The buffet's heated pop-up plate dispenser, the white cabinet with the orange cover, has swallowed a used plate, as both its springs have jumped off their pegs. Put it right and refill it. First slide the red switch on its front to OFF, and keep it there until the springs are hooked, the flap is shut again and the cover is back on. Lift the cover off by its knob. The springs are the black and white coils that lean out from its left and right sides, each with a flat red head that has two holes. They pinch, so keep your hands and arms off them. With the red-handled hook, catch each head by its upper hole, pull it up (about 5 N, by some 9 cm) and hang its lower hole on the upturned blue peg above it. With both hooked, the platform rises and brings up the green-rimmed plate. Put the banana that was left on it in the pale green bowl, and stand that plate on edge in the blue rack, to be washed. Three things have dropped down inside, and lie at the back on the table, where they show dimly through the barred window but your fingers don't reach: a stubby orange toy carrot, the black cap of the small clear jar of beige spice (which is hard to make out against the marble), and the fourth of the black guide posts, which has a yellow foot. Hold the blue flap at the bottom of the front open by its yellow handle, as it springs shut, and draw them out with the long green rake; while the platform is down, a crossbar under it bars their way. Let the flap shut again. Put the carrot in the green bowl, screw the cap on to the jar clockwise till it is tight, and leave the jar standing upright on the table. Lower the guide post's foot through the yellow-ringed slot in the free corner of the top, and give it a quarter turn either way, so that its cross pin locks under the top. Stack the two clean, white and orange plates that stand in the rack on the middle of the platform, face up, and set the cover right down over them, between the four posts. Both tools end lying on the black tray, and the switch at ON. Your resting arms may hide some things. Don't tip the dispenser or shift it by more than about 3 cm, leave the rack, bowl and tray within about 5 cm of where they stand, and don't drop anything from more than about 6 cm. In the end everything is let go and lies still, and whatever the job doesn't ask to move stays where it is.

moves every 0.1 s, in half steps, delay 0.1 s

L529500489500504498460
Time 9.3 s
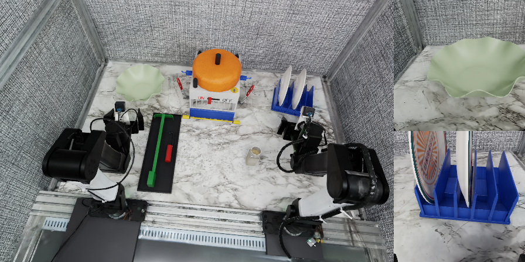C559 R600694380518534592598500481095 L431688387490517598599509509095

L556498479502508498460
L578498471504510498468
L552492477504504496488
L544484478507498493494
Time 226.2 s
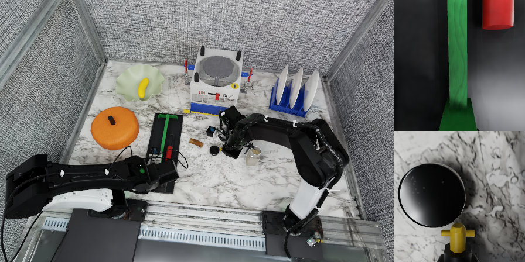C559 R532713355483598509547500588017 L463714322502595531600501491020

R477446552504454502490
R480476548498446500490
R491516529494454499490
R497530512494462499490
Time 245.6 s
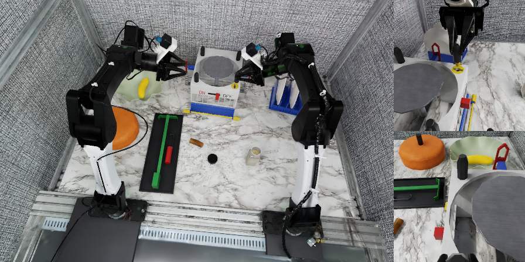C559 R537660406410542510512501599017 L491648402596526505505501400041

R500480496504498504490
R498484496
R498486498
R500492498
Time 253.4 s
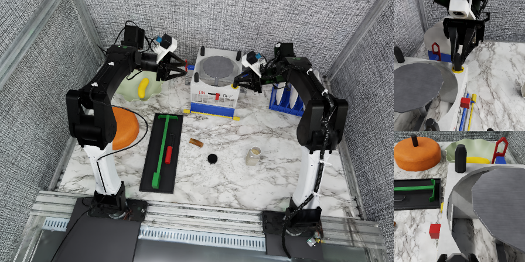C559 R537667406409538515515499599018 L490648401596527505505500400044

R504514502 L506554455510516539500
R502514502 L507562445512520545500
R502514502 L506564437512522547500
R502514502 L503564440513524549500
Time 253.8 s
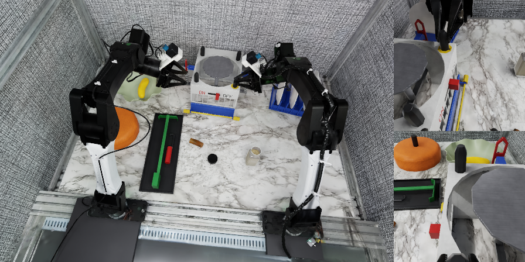C559 R537667406409538515515499599018 L491657395589545498497502400047

R504514502 L499564444515524549500
R502514502 L497562446515524551500
R502514502 L497562446515524551500
R502514502 L495562444515524551500
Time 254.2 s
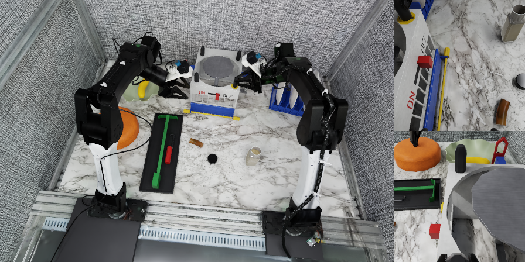C559 R537667406409538515515499599018 L493667387576564491484505401047

R502514502 L493562440515524551500
R502514502 L491556443515522549500
R502514502 L489546445518522549500
R502514502 L489538447520522546500
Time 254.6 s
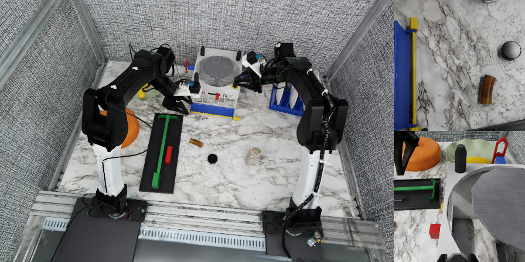C559 R537667406409538515515499599018 L494680378556581484471501404047

R502514502 L489538449520522546500
R502514502 L490538457520522544500
R502514502 L490524475517516533500
R502514502 L493520489516510521500
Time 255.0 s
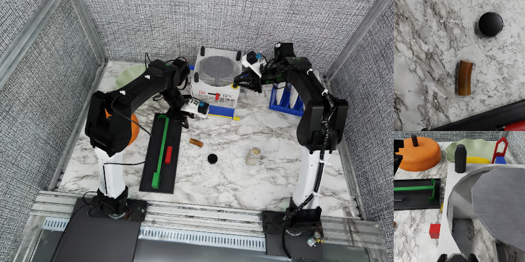C559 R537667406409538515515499599018 L494689369534592482460498408047

R502514502 L498518498513506511500
R502514502 L502522498511502507500
R502514502 L506516499510502503500
R502514502 L510510499510502501500
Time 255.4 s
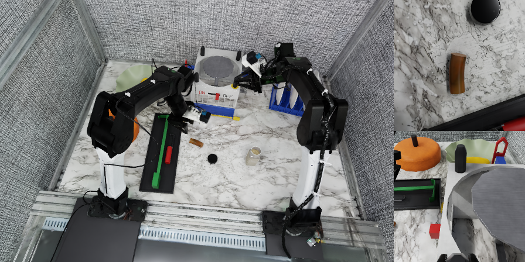C559 R537667406409538515515499599018 L493694368529594484458497409047

R502514502 L510506501508502499500
R502514502 L510502503508500499500
R502514502 L510502501506500499500
R502514502 L508506497
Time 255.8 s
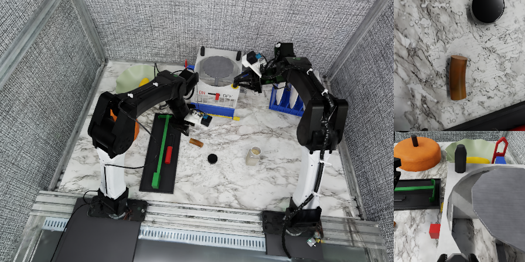C559 R537667406409538515515499599018 L494697368529595486457499410047

R502514502 L508506497
R502514502 L506504497
R502514502 L504498500
R502514502 L504496500
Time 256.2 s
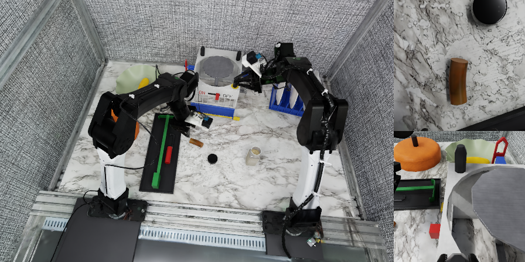C559 R537667406409538515515499599018 L495698367529595486457500410047

R502514502 L502494500
R502514502 L502494500
R502514502 L502494498
R502514502 L502494498
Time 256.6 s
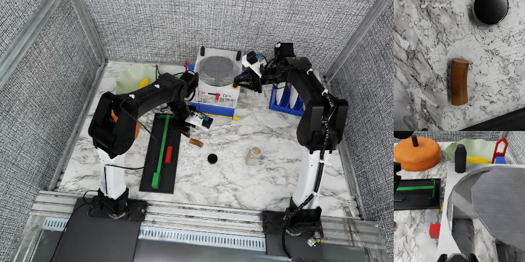C559 R537667406409538515515499599018 L495698367529595486457500409047

R502514502 L502494500
R502514502 L500494500
R502514502 L500494500
R502514502 L500494500
R502514502 L500494500
R502514502 L500494500
R502514502 L500494500
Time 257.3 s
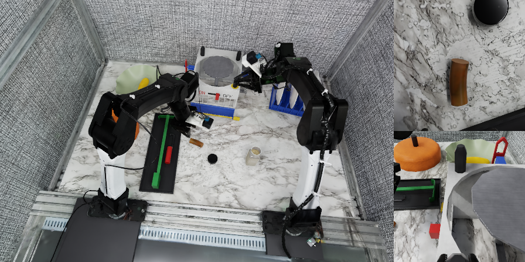C559 R537667406409538515515499599018 L495698367528595487458500409047

R502514502
R502514502
R502514502
R502514502
R502514502 L504520498
R502514502 L508538497500502502500
